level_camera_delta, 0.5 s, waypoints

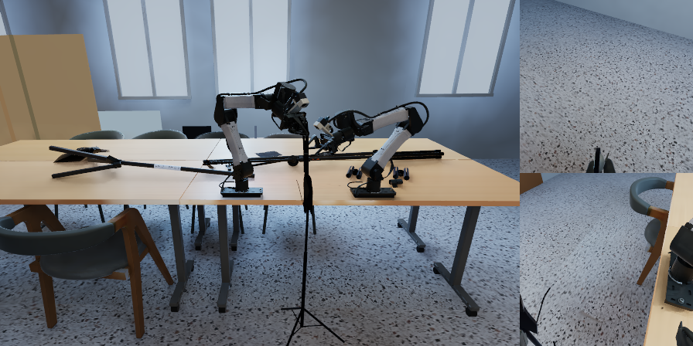R 213 342 1218, -90 32 -31, -33 -1 94, 92. L 161 234 1063, 49 37 -79, -85 1 -52, 3. Camera 594, 0 34 94, 100 1 0

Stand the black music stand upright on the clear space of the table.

R444592380491476517500 L399384459498556503497
